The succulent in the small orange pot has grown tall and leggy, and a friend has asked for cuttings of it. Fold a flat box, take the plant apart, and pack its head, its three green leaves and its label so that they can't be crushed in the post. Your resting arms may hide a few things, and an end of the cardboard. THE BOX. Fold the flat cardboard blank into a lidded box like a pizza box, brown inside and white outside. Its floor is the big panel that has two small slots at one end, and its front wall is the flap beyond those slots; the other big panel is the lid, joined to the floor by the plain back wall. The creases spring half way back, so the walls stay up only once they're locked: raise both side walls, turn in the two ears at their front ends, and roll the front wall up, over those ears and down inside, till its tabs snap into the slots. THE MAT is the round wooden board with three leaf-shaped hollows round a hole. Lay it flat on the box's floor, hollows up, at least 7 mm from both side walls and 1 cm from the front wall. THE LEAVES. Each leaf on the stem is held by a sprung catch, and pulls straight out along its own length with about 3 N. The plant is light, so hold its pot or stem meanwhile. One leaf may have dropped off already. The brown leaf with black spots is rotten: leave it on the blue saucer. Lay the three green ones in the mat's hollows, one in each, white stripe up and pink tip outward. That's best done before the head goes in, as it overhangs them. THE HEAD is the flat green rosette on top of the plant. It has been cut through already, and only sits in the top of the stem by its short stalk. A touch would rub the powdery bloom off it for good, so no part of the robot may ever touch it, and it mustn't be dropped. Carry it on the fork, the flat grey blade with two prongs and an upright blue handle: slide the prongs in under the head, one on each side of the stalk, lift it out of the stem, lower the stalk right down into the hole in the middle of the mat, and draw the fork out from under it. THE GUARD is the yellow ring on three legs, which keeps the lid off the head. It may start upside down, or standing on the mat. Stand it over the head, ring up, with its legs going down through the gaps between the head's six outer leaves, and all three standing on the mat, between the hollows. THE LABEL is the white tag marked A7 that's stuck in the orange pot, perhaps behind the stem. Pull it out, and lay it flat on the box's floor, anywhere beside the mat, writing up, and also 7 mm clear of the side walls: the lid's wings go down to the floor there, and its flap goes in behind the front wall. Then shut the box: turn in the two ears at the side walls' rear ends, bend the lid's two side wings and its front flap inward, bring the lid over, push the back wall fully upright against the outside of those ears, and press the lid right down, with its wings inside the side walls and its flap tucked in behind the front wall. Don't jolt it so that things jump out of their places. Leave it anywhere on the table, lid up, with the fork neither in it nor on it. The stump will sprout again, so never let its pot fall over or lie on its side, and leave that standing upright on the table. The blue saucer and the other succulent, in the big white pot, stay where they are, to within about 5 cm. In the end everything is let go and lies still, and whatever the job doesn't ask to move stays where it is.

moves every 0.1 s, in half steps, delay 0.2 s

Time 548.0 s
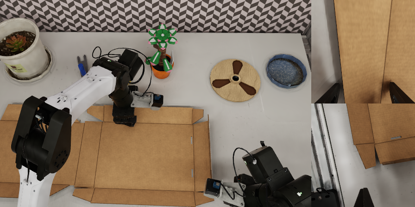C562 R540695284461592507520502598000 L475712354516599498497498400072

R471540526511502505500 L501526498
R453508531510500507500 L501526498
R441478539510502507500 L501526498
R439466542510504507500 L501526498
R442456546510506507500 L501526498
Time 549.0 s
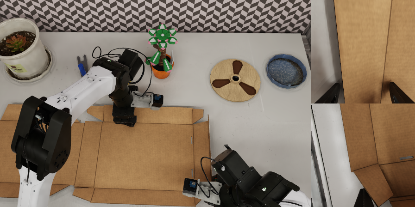C562 R528702286462592505518502598000 L475712354516599498497498400072

R490456522508506506500 L500526496500502500491
R499428517506504505500 L500524496500502500491
R505402513506502505500 L500524496502502501495
R508422506505502504500 L500522500
R515450491504516502514 L499522497504500502490
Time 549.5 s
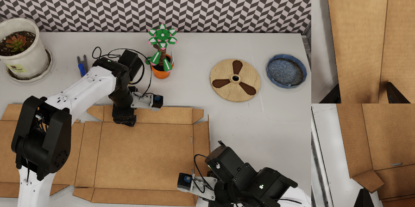C562 R525695289460591508520500598000 L475712353517599496497497400064

R521476479502530501513 L500520496504502502490
R516486479505544502524 L500518496504502502485
R515498482506552505514 L499518493505502502490
R515512487505558504521 L496516489503502503485
R513516495506564505514 L496516485502502505489
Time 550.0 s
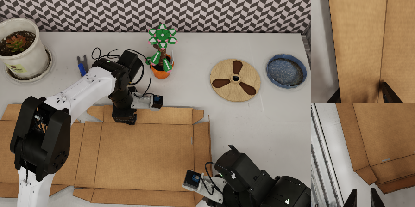C562 R526684286458589518531496595023 L475712353518598497497497400049

R511512501508568506521 L496518480499502506480
R509508504512570508514 L494522475499502506485
R509504509513572510521 L494524471499502508478
R511506509515574511514 L493532468496502509484
R513510510515574511521 L493536468496502509477
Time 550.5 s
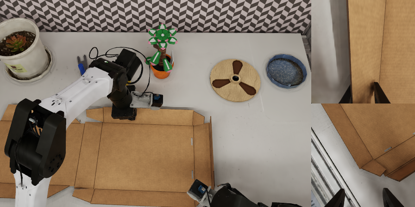C562 R527687279462587532557494582057 L475708353520598500497500400026

R516514509516574509514 L493542477498502510484
R517528512516572509519 L494554495502502510494
R517536512517568512512 L494558504502500510500
R515530516515554511507 L492558503502500510500
R507524519514538513500 L490562502499500511500
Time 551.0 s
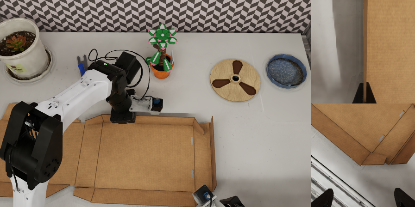C562 R528691276474585547581493558089 L475707348521598495496496400003

R502518521512524512500 L492566503499500511498
R498518519510514511500 L492570503499500511498
R495516515509508509500 L492570503499500511498
R492514514508506506500 L492572503499500511498
R492512514508504506500 L492574503498500510498
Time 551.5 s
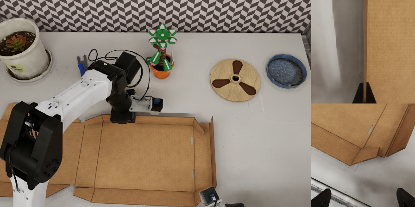C562 R531698276482583553590492542093 L475707348521598495496496400003

R493512515509504504500 L492578503498500510498
R495514515509504504500 L492578503498500510498
R498510514508504501500 L492580503498500510498
R498504514508504501500 L492580503498500510498
R496498514507504503500 L492580503498500510498
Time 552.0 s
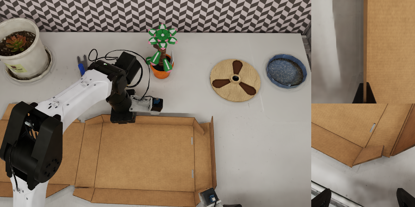C562 R530701276480582553591495542093 L475707348521598495496496400003

R498498514508502501500 L492580503498500510498
R499498513508502501500 L492580503498500510498
R501498512509502500500 L492580503498500510498
R500498509506502501500 L492580503498500510498
R501498507 L492580503498500510498
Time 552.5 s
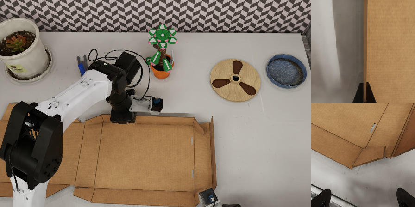C562 R530702277480582554591495541093 L475707348521598495496496400003

L492580503498500510498
L492580503498500510498
L492580503498500510498
L492580503498500510498
R501512503 L492580503498500510498
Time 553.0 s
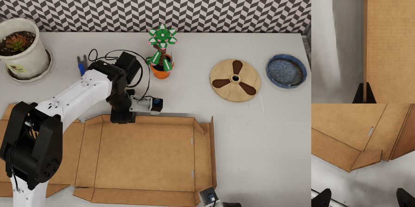C562 R530702278481580557591494540093 L475707348521598495496496400003

R502526510499500497500 L492580503498500510498
R505536513 L492580503498500510498
R500538513499500497500 L492580503498500510498
R493526506 L492580503498500510498
R487514499 L492580503498500510498
R487504505497496503500 L492580503498500510498
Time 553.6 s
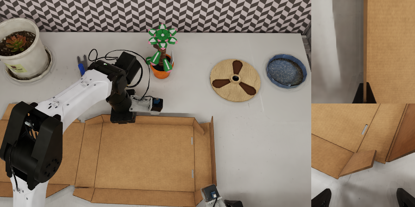C562 R532707281483580558592492537093 L475707348521598495496496400003

R490502513 L492580503498500510498
R494502519496496500500 L492580503498500510498
R492502518496492500500 L492580503498500510498
R488498517492490503500 L492580503498500510498
R488492517489490506500 L492580503498500510498
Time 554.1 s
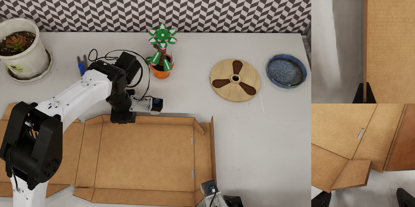C562 R532708285485579559593492535093 L475707348521598495496496400003

R489486519490492508500 L492580503498500510498
R488482521491492509500 L492580503498500510498
R486486522489490510500 L490580502498500510498
R481490522487490509500 L490580502498500510498
R477492521487490509500 L490580502498500510498
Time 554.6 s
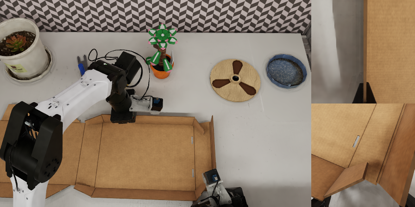C562 R533707289483582555594496535093 L475707348521598496496496400003

R473492516489488510500 L491580500497502512498
R466488517492488514500 L491580500497502512498
R461484518493488516500 L491580500497502512498
R460482521493490516500 L491580500498502510498
R458480520494490517500 L491580500498502510498
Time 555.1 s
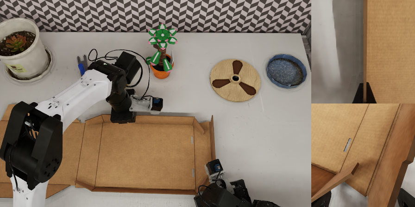C562 R535708293483586548594499535093 L475707348521598496497496400003

R457476518496490518500 L490580502498502510498
R458476514501490518500 L491580500497502512498
R459474512503492517500 L491580500497502512498
R459472512503494517500 L490580502498502510498
R459472512503494517500 L490580502498502510498
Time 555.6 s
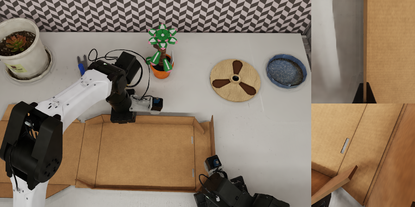C562 R535710294482588543593501537093 L475707348521598496497496400003

R459472512503494517500 L491580500498502510498
R464474512504496515500 L491580500497502512498
R475482511504498511500 L491580500497502512498
R489494504 L491580500498502510498
L491580500498502510498
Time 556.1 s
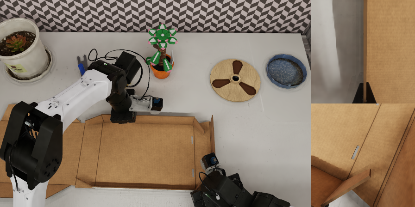C562 R531707295476587544592506539093 L475707348521598496497496400003

L491580500497502512498
L491580500498502510498
L491580500498502510498
R494498508504488491496 L491580500497502512498
R485496513506476483500 L491580500498502510498
R481490513508468473490 L491580500498502510498
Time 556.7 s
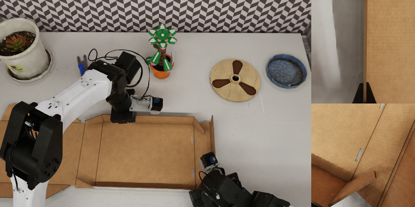C562 R530707296475586543592507540092 L475707348521598496497496400003

R477482512511466466492 L490580502498502510498
R483480508511466461491 L491580500498502510498
R482478505509466460494 L491580500498502510498
R482478505508464462492 L491580500497502512498
R480478506508464462495 L491580500497502512498
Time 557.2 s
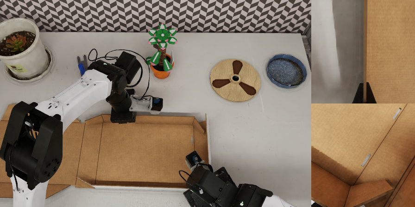C562 R527705297484590542583489555079 L475707348521598496497496400003

R480480506506462463493 L491580500498502510498
R480482506503460464495 L491580500498502510498
R481482507501460465493 L491580500497502512498
R481482507501460465495 L491580500497502512498
R489486506503470475500 L491580500498502510498
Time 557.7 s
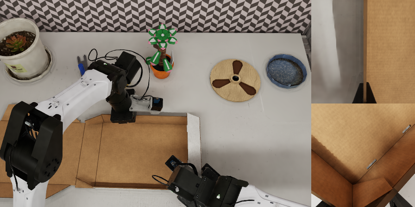C562 R523702298497592540564471571068 L475707348521598496497496400003

R496490505503480484500 L491580500498502510498
R499494502503486493500 L491580500498502510498
R497494501504490495500 L491580500497502512498
R494486499503482493500 L491580500498502510498
R492480499503474488500 L491580500498502510498
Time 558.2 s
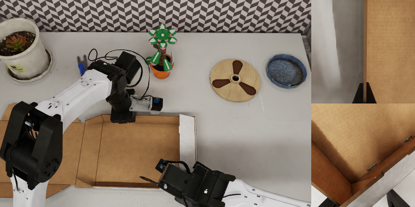C562 R521701298502592539551465579065 L475707348521598496497496400003

R490474498502468486500 L491580500498502510498
R488476497500464485500 L491580500497502512498
R494484493499466482500 L491580500497502512498
R507496490497466479500 L491580500497502512498
R512504488495468478500 L491580500498502510498
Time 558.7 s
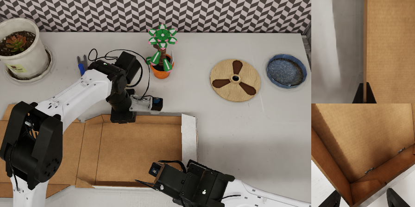C562 R518697299499591542537461585065 L475707348521598496497496400003

R515508487496468476500 L491580500498502510498
R513512486496470476500 L491580500498502510498
R514514484496468476500 L491580500498502510498
R515516482494468475500 L491580500498502510498
R515516482494468475500 L491580500498502510498
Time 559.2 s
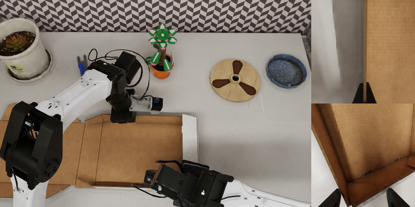C562 R516695300498590543518458589065 L475707348521598496497496400003

R515516482492476479500 L491580500498502510498
R516516483492484483500 L491580500498502510498
R518520480490484484505 L491580500497502512498
R522526477490480482505 L491580500498502510498
R524532476489478480506 L491580500498502510498
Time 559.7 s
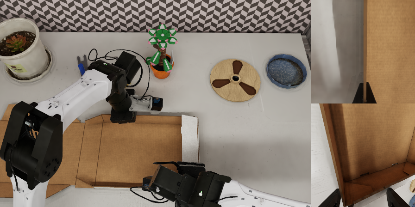C562 R515696300498590544503456590065 L475707348521598496497496400003

R528540471491476476500 L491580500498502510498
R533540471488480477500 L491580500498502510498
R537544473487482475500 L491580500498502510498
R540544474486482472500 L491580500497502512498
R540542474488484473500 L491580500498502510498
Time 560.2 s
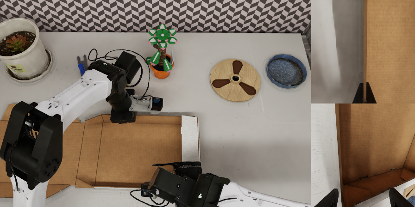C562 R514696300496589545493455589072 L475707348521598496497496400003

R544544476486484472500 L491580500498502510498
R547546475487482470500 L491580500498502510498
R547544475487486470500 L491580500497502512498
R545540474487490475500 L491580500498500510498
R545534474487494476500 L491580500498502510498
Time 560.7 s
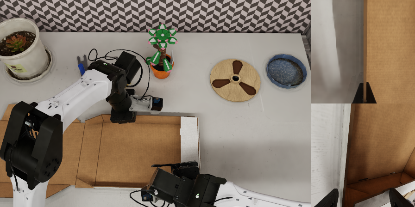C562 R514699300497589545482455588072 L475707348521598496497496400003

R545532474488496479500 L491580500498502510498
R545530474488496479500 L491580500497502512498
R545530474488498479500 L491580500497502512498
R542528475487498481500 L491580500498502510498
R534520478490498484500 L491580500498502510498
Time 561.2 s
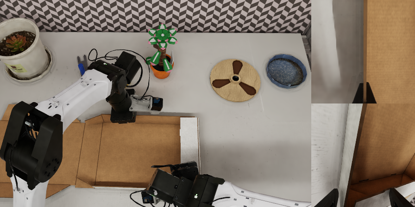C562 R515700300499589545479456587072 L475707348521598496497496400003

R525514483492500490500 L491580500498502510498
R519508487493500492500 L491580500498502510498
R515506491494500493500 L491580500498502510498
R513504491496500494500 L491580500498502510498
R512504492495502496500 L491580500498502510498
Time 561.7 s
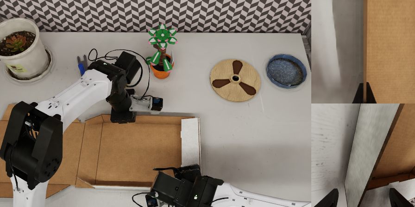C562 R518703298503590543475459588072 L475707348521598496497496400003

R510504493 L491580500498502510498
R507504494 L491580500498502510498
R506502496 L491580500498502510498
R506502496 L491580500497502512498
R506502496 L491580500498502510498
